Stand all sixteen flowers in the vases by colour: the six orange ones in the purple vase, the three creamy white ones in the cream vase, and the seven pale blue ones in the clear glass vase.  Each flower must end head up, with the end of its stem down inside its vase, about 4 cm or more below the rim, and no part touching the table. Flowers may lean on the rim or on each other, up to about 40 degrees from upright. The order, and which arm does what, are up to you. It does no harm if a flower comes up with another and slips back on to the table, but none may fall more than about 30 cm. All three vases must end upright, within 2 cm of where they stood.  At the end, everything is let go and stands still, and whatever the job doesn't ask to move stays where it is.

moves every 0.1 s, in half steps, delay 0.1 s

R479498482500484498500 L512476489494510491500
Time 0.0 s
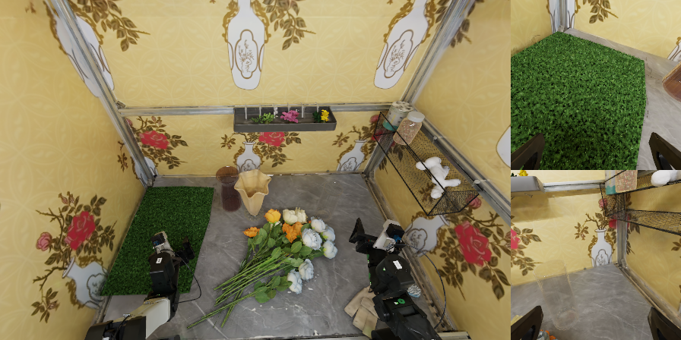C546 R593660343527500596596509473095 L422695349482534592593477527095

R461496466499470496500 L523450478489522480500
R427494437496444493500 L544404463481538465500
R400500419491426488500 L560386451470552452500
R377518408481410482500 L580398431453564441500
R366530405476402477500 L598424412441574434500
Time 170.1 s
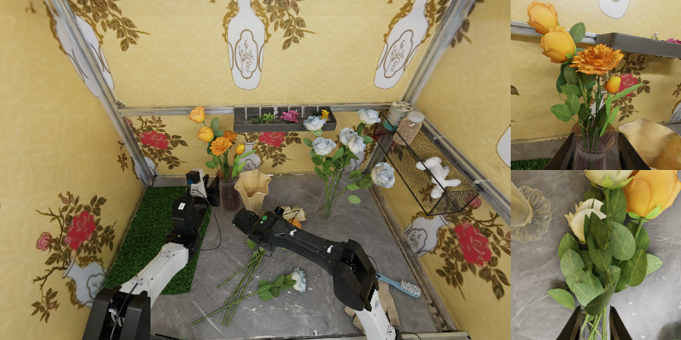C546 R508697351516590540585508449025 L461637379528492596594482471042

R516560517497502495500 L476558339404542459522
R511540510497500495500 L483578337395546457515
R507522502498498492500 L491570334397548455521
R510518500496498491500 L497558326400550454514
R512520497496498491500 L509548333411548456516
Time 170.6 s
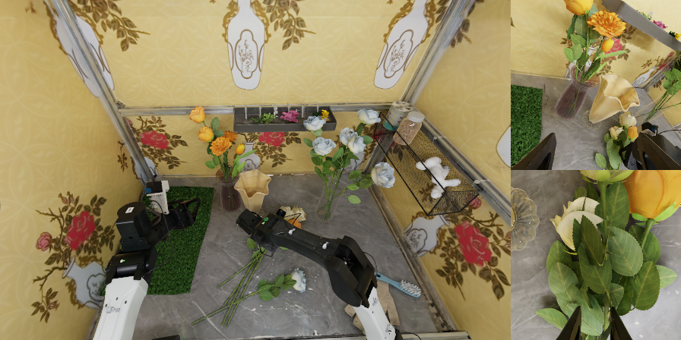C546 R509704353516590540584509447025 L448638353546527585581448473077

R514520497496498491500 L517540342422546457509
R514520497495498489500 L527536364435542462510
R515520494495498489500 L527526380449536467506
R515520494495498489500 L532512410467528475500
R515520494495498489500 L534500436484522483500
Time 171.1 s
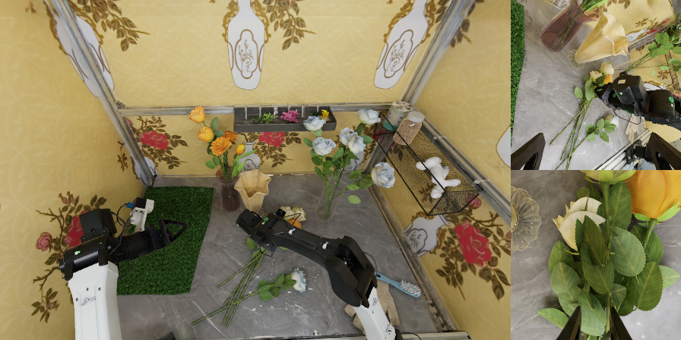C546 R509704354515590540584510447025 L444645332565547559565424489094

R517520494495498489500 L533494459495516489500
R517520494495498489500 L525492475500510492500
R517520494495498489500 L517490484502508493500
R515516494495498489500 L515490486503506495500
R515516494495498489500 L514492488503506495500
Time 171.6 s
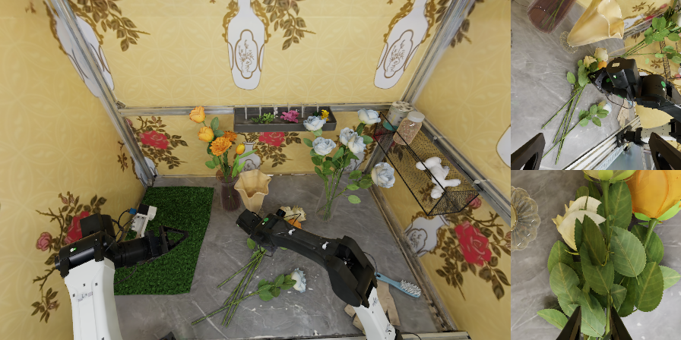C546 R509704354515590540584510447025 L446646327570548553561421490094

R515516494495498489500 L512492491503504495500
R515516494495498489500 L512490491503504495500
R515516494495498489500 L512490491501504496500
R515516494495498489500 L512492491501504496500
R515516494495500489500 L512492489503504495500
R513514495496500491500 L512492489503504495500
R512506497498500492500 L512492491501504496500
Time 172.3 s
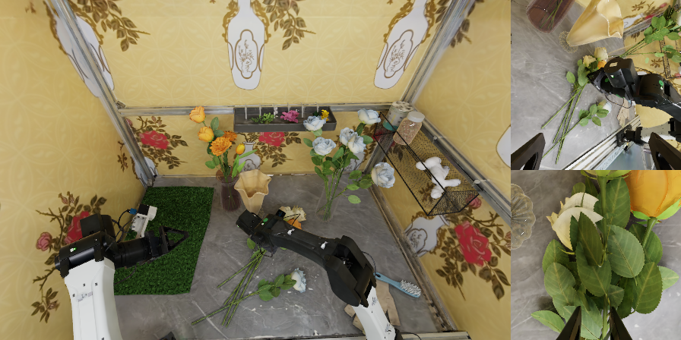C546 R510706353517591539585507447025 L446646327571548553561421489094

R508500500 L512492491501504496500
R507498502 L512492491501504496500
R507498502 L512492489501504496500
R507498502 L512492489501504496500
R507498502 L512492491503504495500
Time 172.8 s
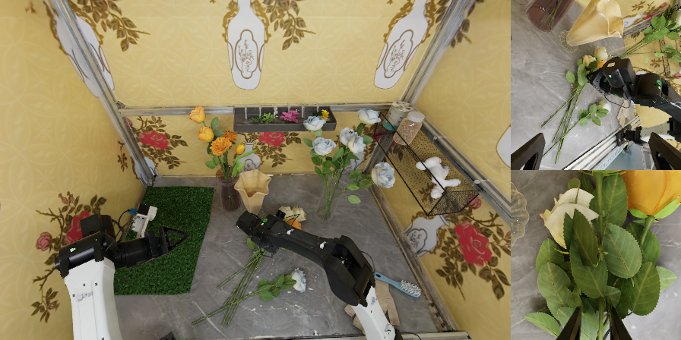C546 R510707353518591538585506447025 L447646326571548552561421490094

R507498502 L511492493503504495500
R507498502 L511492493503504495500
R507498502 L511492493
R507498502 L511492493
R505498503 L509492494
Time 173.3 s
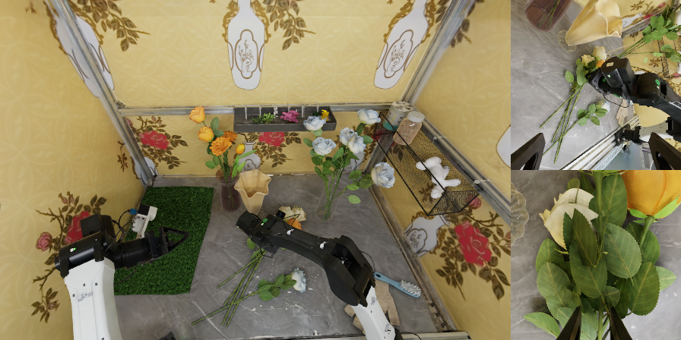C546 R510707353518591538585505447025 L447645326571547552560421489094

R505498503 L509494494
R503498503 L508494492
R501498504 L509494494
R501498504 L509494494
R502506508 L509494494
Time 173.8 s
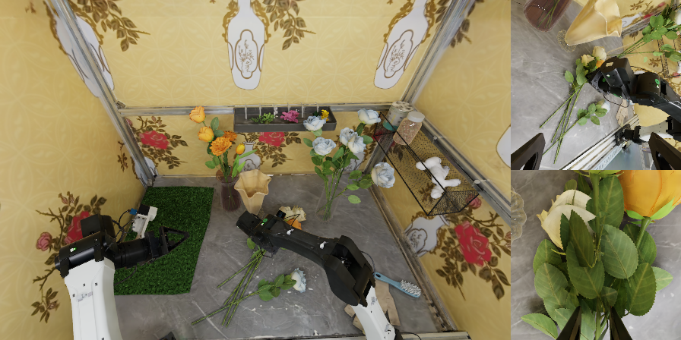C546 R511707352519591538585504447025 L447645326571547552560421489094

R503516514 L509494494
R504524517 L509494494
R505528519 L509494494
R505528519 L509494494
R504528517 L507494494
R501522512 L507496494
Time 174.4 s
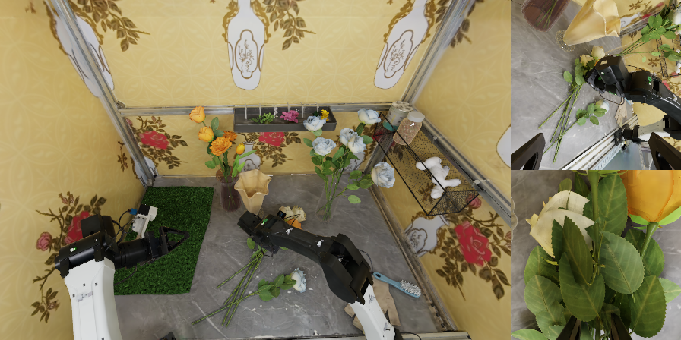C546 R512710355519591538585504447025 L447645326572546552559420488094

R502516508 L505496495
R501510506502502500475 L503498497
R501508504502502500475 L503498497
R501508504502502500492 L503498497
R501508504 L501498498
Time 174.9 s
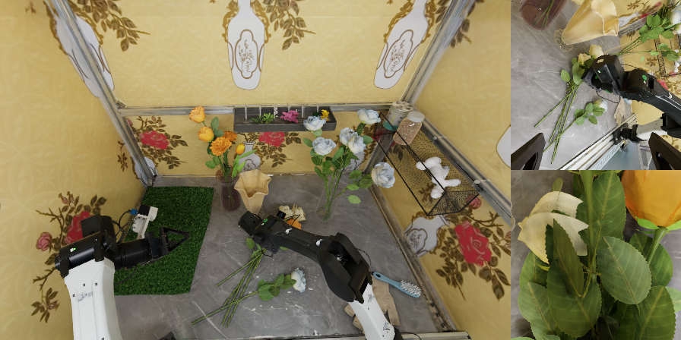C546 R512712355519590538585504447003 L448645326573545551559420488094

R501508504
R501508504 L501498498
R501506504 L503498497
R501506504
R501506504
R501506504
R501506504
R501506504
R502504501
R502504501
R502504501
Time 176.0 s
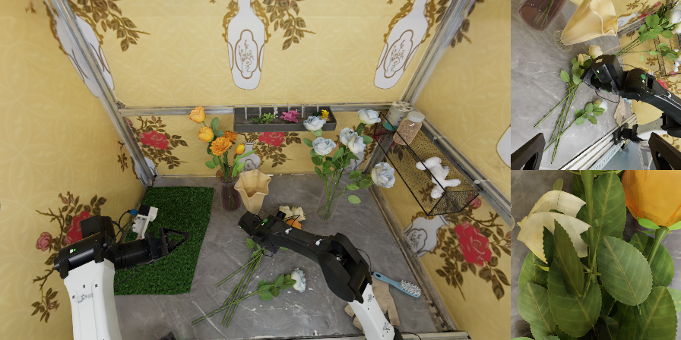C546 R512712355519590538585504447002 L448644325573545552559420487094

R502504501
R513478511507502496499
R524452521514502490499
R534416531523506486499
R544382539533508482499
R546348538540510478499
R545326532544510479499
R535302518548510478499
